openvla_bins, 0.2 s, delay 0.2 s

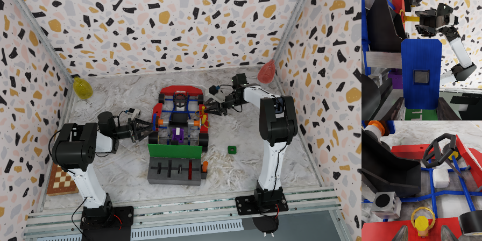R 121 -60 1011, -88 23 43, 6 -83 56, 38. L -127 32 927, 98 -14 13, 2 -58 -82, 36. Camera 910, -2 -54 -84

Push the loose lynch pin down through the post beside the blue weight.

125 129 129 126 129 129 105 128 128 128 128 128 128 69
